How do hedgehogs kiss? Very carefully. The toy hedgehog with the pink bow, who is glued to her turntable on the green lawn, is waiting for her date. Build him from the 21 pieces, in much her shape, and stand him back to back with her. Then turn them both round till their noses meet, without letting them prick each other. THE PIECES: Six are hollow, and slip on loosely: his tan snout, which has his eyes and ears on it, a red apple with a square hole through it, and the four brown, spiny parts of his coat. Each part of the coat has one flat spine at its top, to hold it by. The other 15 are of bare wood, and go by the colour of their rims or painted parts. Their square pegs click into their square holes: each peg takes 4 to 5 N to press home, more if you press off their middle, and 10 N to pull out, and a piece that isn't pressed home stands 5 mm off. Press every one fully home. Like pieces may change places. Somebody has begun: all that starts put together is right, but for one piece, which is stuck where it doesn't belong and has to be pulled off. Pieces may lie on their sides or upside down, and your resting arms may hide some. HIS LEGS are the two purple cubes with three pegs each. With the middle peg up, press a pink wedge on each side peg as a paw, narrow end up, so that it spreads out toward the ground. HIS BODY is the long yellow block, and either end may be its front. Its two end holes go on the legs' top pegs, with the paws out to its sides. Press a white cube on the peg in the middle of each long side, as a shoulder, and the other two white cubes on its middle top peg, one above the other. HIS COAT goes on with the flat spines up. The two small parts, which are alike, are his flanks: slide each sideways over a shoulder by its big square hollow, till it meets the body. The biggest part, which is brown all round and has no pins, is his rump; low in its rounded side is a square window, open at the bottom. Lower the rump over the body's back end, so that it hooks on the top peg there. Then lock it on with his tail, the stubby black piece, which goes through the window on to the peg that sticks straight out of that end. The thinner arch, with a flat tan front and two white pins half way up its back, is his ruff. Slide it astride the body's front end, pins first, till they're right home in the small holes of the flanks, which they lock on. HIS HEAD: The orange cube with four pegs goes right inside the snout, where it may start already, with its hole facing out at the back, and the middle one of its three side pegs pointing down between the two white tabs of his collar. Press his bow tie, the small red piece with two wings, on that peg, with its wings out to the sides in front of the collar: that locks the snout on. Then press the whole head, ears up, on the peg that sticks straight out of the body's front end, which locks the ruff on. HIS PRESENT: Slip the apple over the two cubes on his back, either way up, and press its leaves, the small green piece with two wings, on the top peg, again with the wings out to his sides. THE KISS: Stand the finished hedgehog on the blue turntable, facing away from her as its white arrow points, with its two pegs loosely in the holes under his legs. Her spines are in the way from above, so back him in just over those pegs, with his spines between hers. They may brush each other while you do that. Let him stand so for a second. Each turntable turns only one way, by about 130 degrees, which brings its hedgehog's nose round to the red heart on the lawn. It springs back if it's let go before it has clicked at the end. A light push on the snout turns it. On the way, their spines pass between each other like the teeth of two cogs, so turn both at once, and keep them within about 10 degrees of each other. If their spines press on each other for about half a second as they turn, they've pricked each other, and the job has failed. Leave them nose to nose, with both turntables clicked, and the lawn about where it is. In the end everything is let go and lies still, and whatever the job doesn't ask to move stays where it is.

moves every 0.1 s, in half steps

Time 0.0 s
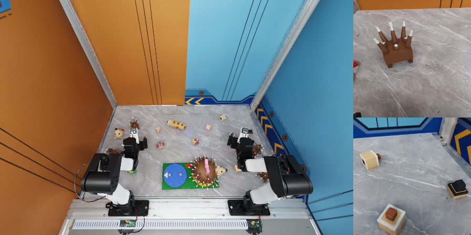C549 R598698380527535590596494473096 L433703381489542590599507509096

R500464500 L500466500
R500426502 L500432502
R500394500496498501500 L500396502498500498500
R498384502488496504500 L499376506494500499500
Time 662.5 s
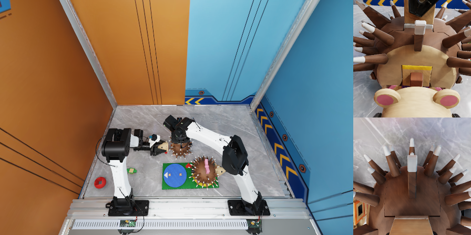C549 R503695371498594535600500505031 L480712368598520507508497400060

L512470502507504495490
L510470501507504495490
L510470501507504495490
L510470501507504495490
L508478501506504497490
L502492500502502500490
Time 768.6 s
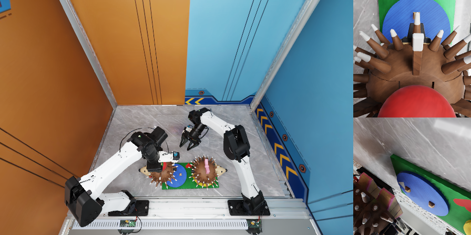C549 R508696357445568451579561494055 L477680324519598502503501400062

R499504496
R499504496
R499504496
R499506496
R499506496
R499506496
R499506496 L516510500
R499506494 L531516502
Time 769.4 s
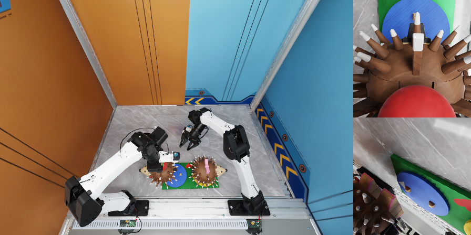C549 R508696357445567451579561494055 L478681324520598502503502400062

R499504496 L535520503
L534522510
L530524512
L526522511
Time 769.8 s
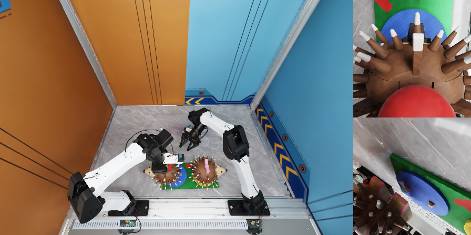C549 R508697357445567450579561493055 L483683323521598502502501400062

L522520511
L514516512
L512518513
L514518510
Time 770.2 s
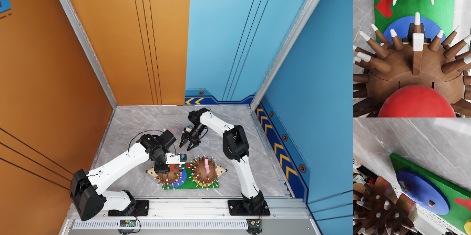C549 R508697356445566449579560493055 L485684324522598502502501400062

L515520510
L512518511
L506514511
L501512510
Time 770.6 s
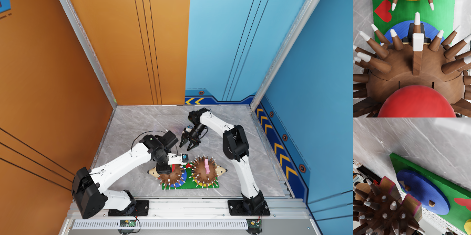C549 R508697356445566449579560493055 L487685324522598501503501400062

L499510510
L499510510
L499510510
L499510510
L499510510
L499510510
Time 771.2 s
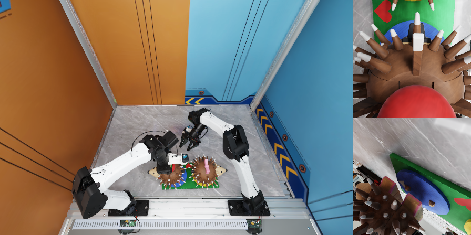C549 R508697356445566449579560493055 L487686324521598501503500400062

L497508508
L497504508
L499500504
hold
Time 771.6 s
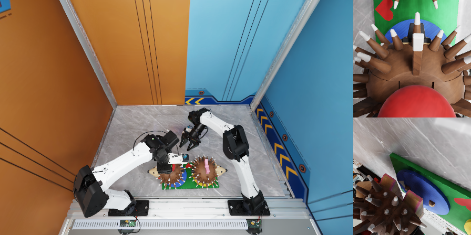C549 R508697356445566449579560493055 L487686325520598502503501400062

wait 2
L505502503
L511504507
L519504506
L523502507
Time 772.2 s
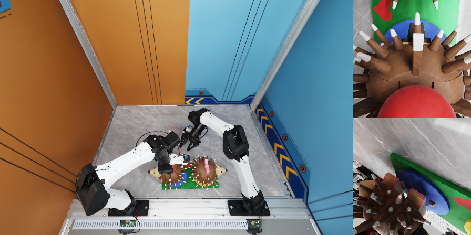C549 R508697356445566449579560493055 L489688324518598501503500400062

L521496507
L521492509
L523488509503498495490
L523490509503498495490
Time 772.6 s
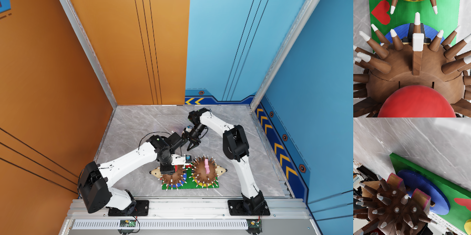C549 R508697356445566449579560493055 L490689324517598501503500400062

L523490509503498495490
L524490511503498494490
L522490511503500494490
L519490509503500494490
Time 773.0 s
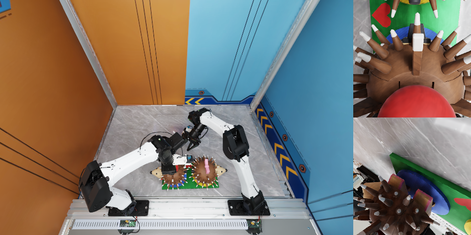C549 R508697356445566449579560493055 L491689324517599501504500400062

L517490510503500494490
L517490510503500494490
L517490510503500494490
L517490510503500494490
L517490510503500494490
L515490510503500494490
L515490510503500494490
L515490508503502495490
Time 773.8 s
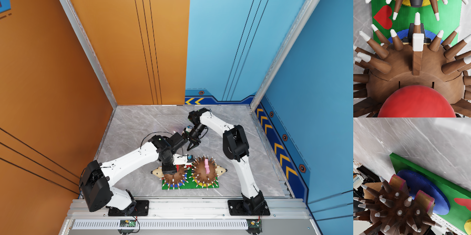C549 R508697356445566449579560493055 L492689325518598501504500400062

L513490506
L511492505
L507492505
L505492505
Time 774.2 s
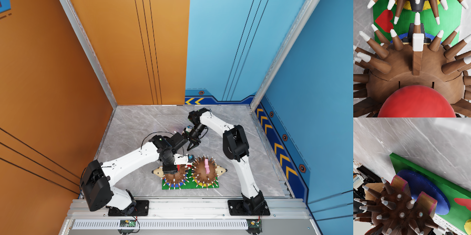C549 R508697356445566449579560493055 L493689325519598502504501400062

L503492504
L503492504
L503492504
L502492502
L503492504
L502492502
L502492502
L503490504
L502492502
L504490501
L508488501
L508488501
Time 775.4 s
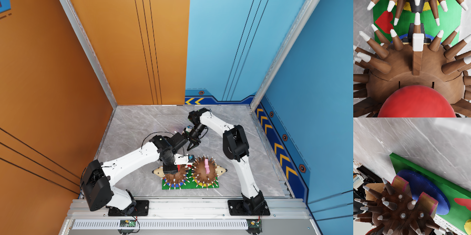C549 R508697356445566449579560493055 L494689325519598502503501400062

L506488501
L502490502
L502490502
L502490502
L502490502
L500490502
L500490502
L500492502
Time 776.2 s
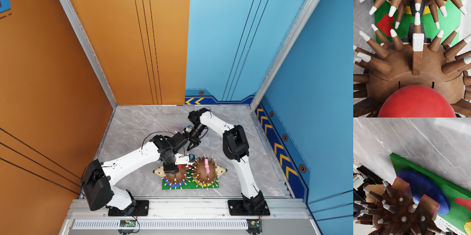C549 R508697356445566449579560493055 L495688325519598502503502400062

L498494500
L498494500
L498494500
L498494500
L498494500
L498494500
L498496500
hold
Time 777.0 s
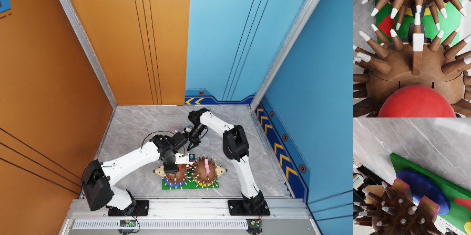C549 R508697356445566449579560493055 L495688325520598502503502400062

hold
hold
hold
L496500499
L494500497
L494498499
L495498497
L495498497
L496498499
L496498499
L496498499
L496498499
L496498499
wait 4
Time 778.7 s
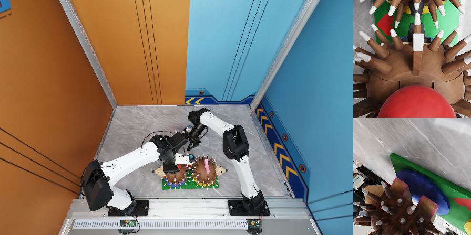C549 R508697356445566449579560493055 L494687325519598502503502400062

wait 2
L498504498
L498504498
L500504498
L500512498496498503490
L500518498495500505490
L500522498493500507490
L500524500493500507490
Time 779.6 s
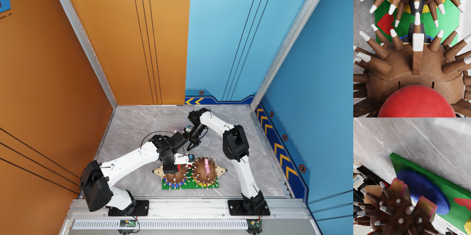C549 R508697356445566449579560493055 L494687325519598502503502400062

L502528500491500507490
L502532498491500509490
L502530498491500509490
L502526498493500507490
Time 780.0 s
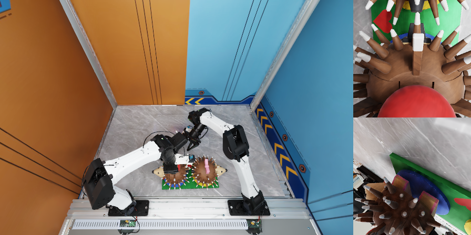C549 R508697356445566449579560493055 L494689325517599500503500400062

L502520498495500505490
L502518498495500505490
L502518498495500505490
L502518498495500505490
L502518498495500505490
L502518498495500505490
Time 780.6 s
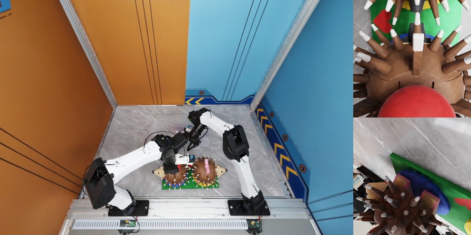C549 R508697356445566449579560493055 L494690325517599500503499400062

L499516496495500505490
L497510496
L497508496
L497508496
L497508496
L497508496
L497508496
L497508496
L497506496
L497506496
L497506496
L497506496
L500502498498500500490
L500500498
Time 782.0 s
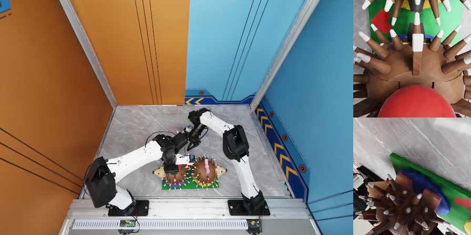C549 R508697356445566449579560493055 L494691325516599499503499400062

L500498498500500500517
L500500498500500500517
L500500498500500500515
L500496498
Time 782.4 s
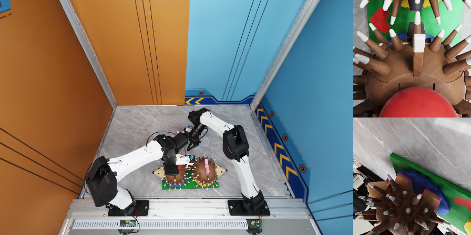C549 R508697356445566449579560493055 L494692325515599498503498400078

L500494498
L500494498
R503462506502504498500 L491456495
R505424509504508497500 L481418493
R526410498505514491493 L483406494497492496500
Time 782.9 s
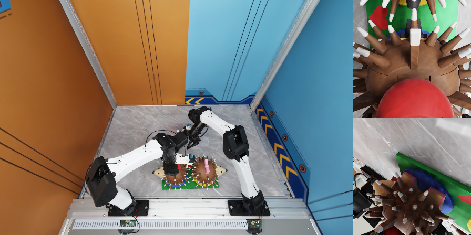C549 R507692358444567451579561493054 L494687325514599497503497400078

R552414481504518483493 L483412496497484494500
R572420466503520477500 L481432491493478495500
R583430460503522475490 L480448489490472497500
R587446456504522473491 L486450490489466495500
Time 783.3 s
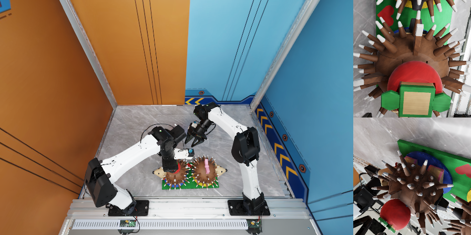C549 R514682355444571457581557488045 L492680325516599495510494401078

R588464452502522471495 L491452493491462493500
R588476450502524471490 L493458495491462493500
R588482450504524471490 L495460497491460493500
R586484450506526473495 L498460498491460493500
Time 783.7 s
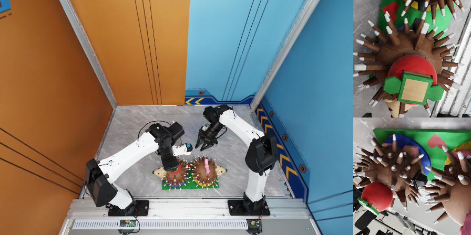C549 R528677345449577462586545477031 L492675325518598493529488405078

R582490453508526473490 L496462499491460493495
R582498451509526475490 L494466497491460493495
R580504449509526475495 L492468497491460493500
R580512449509526475490 L487468494491460493494
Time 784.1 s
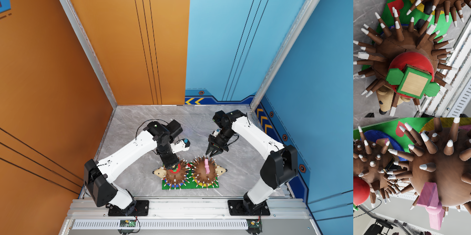C549 R540676335454583468587537468020 L491673324520597490545482413072

R578518449509526475491 L485466492491460491494
R576522447509526475495 L480464489493462491500
R574532450507528475494 L478466485493462491494
R570540450507528475494 L475472481493462491494
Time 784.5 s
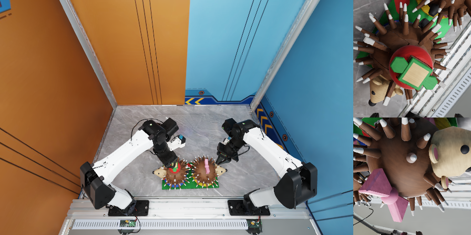C549 R550679325459587475586529458006 L489670324525596489559476423064

R568546452507528475500 L475480481491462493500
R559558462507526477496 L473486479489460493495
R551570471507526479500 L473488479489460495495
R544578480507526481500 L473488481489462495500
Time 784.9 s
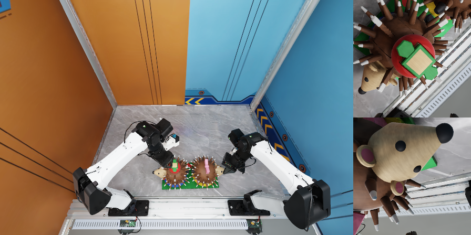C549 R558688317464591478583521448000 L485670322528595488571471436058

R529584494506522485500 L475488481491460493494
R519588507509518489500 L473488481489458493494
R512580515509514491500 L475488481491462493500
R511568525509510495500 L475488481491458493494
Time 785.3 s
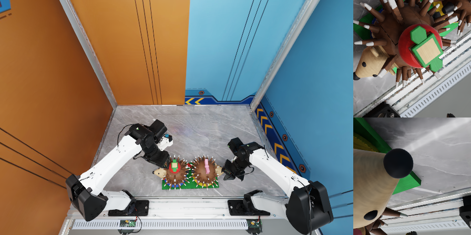C549 R561701314466592479580516443000 L482669320532594488581466453051

R510558531510506497500 L471490478487454494494
R510540529510504497500 L469492478485448494492
R509524519510502497500 L469494478485446494494
R508510513510500497500 L473502477485446494492
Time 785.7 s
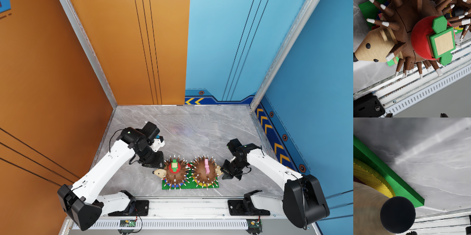C549 R561706317465592481579518441000 L477670317537592490589462476040

R509508507505500495500 L475510479483446492494
R510508503505500495500 L482518486485446492492
R510508503503500495500 L487520494487446492494
R510508501503500494500 L494522499487446492492
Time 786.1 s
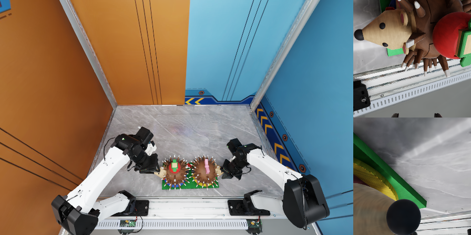C549 R560706318465592482579518441000 L474674314541591490591460504030

R510508501503500494500 L498522502489444491494
R510506501503500494500 L501524506489444491491
R512506500503500494500 L501524508489444491494
R512506500503500494500 L501522510491442491492
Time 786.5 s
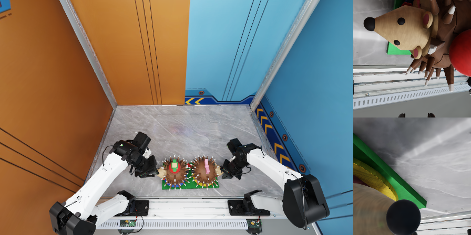C549 R560706318465592482579518441000 L473679313544590492587460527020

R512506500503500494500 L504524512491442491494
R510506501503500494500 L506524511491442491492
R510506501503500494500 L506524513489442491495
R510506501503500494500 L506524513489442491495
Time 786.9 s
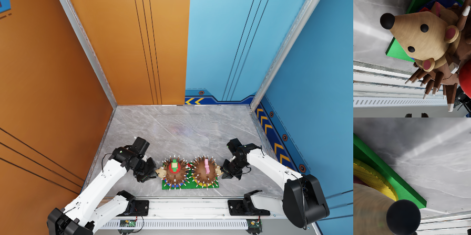C549 R560706318465592482579518441000 L473685313547588498574462555008

R512506500503500494500 L506524513489442491500
R512506500503500494500 L506524513489442491494
R510506501 L504524514489442491500
R508506499 L504526514489442493500
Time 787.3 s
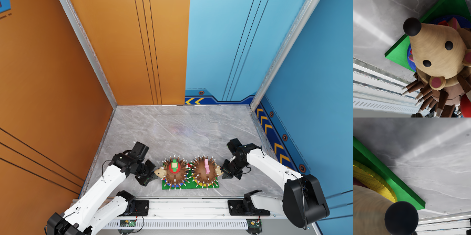C549 R561706318466592482579518441000 L473691313549587503555466576000

R508506499 L504526514491444493500
R508506499 L502526516491442495500
R508506499 L500526518491440495500
R508506499 L499532520494450497500
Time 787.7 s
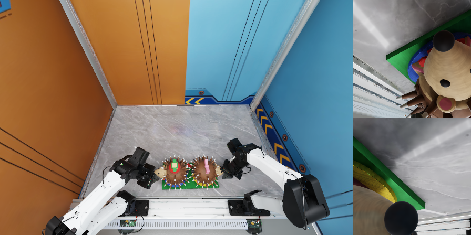C549 R561707318466592482579518441000 L474696312550586507536472589000

R508506499 L499534520497460496500
R506504499 L499532520502470498500
R504502499 L501524520506478497500
L501518522506486499500
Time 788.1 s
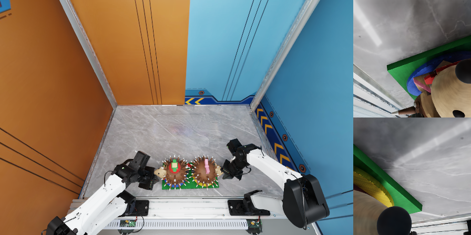C549 R562707318468593483579516441000 L474702313550586510522476595000

L499512522506490501500
L497512523506492501500
L496514519505494503500
L494516519503494504500
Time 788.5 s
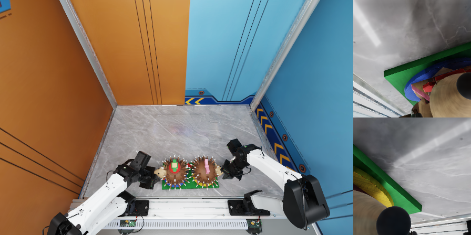C549 R562707318468593483579517441000 L474704314550586510520477595000

L493514519505494503500
L492510517506494501500
L494504513506496501500
L498498512508498501500
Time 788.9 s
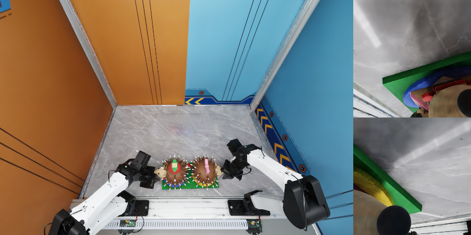C549 R562707318468593483579517441000 L473706315549587510518479596000

L497496510508500501500
L497498510508500501500
L497498510508500501500
L497498510506498501500
